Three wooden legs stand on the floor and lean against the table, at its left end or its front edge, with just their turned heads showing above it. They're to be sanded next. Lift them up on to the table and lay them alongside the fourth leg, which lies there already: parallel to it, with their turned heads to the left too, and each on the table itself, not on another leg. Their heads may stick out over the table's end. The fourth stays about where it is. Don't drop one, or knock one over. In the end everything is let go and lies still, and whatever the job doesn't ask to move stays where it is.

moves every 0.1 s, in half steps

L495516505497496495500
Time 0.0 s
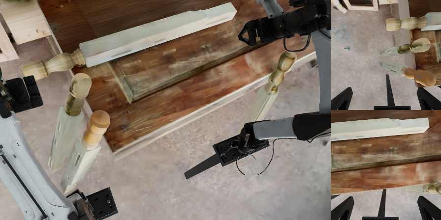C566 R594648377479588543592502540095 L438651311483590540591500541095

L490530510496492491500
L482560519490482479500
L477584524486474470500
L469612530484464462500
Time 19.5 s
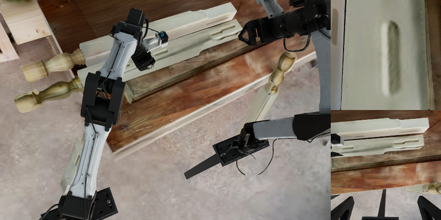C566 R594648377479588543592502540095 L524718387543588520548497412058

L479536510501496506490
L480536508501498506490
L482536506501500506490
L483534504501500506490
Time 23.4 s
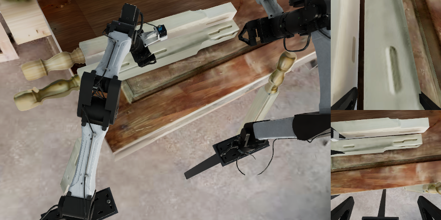C566 R594648377479588543592502540095 L526710393556578528541504409080

L427390460477478511500
L395388439465466509500
L367436394438456503515
L374462354419452495515
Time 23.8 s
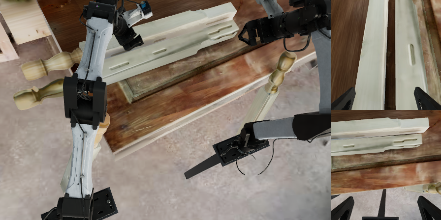C566 R594648377479588543592502540095 L507691397552576540554507416090

L395478332413450487508
L411486321412450481500
L420490319413450477500
L422490322415448476500
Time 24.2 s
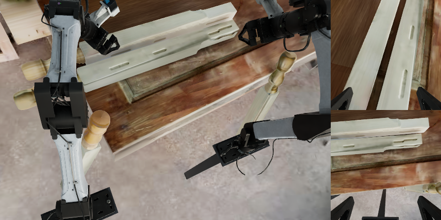C566 R594648377479588543592502540095 L485686383550579536572484433094

L424492320418448474500
L429494317418448472500
L437496315418446470500
L443498316419446466500
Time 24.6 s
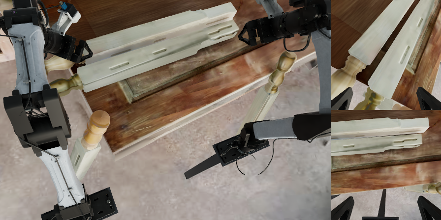C566 R594648377479588543592502540095 L464684368550579535584465459094

L450504315422446465500
L455508317422446463500
L461514318422446461500
L471516320425446457500
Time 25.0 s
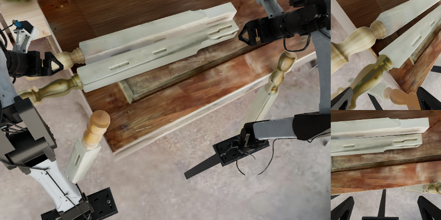C566 R594648377479588543592502540095 L444686351548579538587451492094

L481524322426446453500
L490528328427446450500
L502538339427448448500
L512546347430448444500
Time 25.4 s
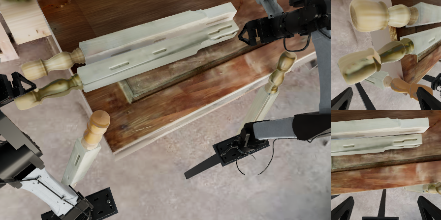C566 R594648377479588543592502540095 L428694332547579540577441525094

L525562356429450440500
L529576367429452438500
L536596381430454434500
L544614389429456432500
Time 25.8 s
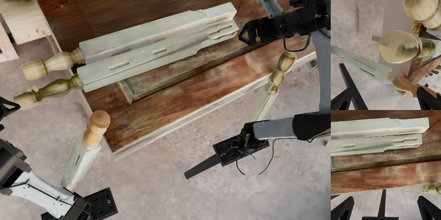C566 R594648377479588543592502540095 L419708318548576543555435553094

L559626398427456429500
L567626408429458430500
L579628419430460428500
L588630425430462428500
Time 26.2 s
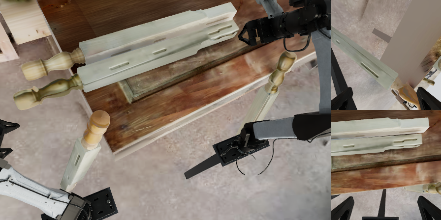C566 R594648377479588543592502540095 L417732309554573543527437573094

L600632434432462428500
L610628438432462426500
L616626445432462426500
L619622450434462427500
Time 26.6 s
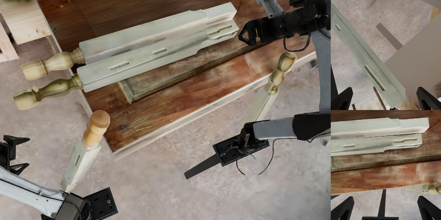C566 R594648377479588543592502540095 L421759304558569543499448585094

L627618453434460427500
L628612458436460427500
L628610458436458427500
L625608461437458429500
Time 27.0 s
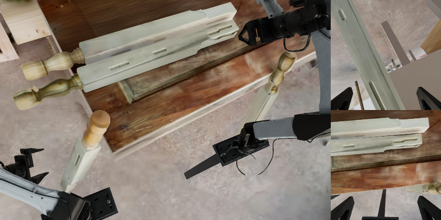C566 R594648377479588543592502540095 L430784301561565545473464589094

L624592463441462432500
L626574464444466435500
L619544470450474438500
L616522474455482443500
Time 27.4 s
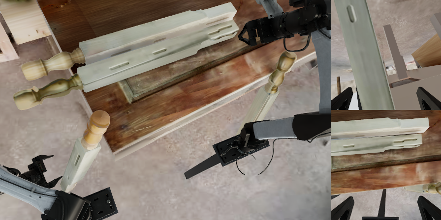C566 R594648377479588543592502540095 L437801300560563549455475586094

L602494475460492446500
L596476473462498449500
L592466471464502449500
L597462468464502449500
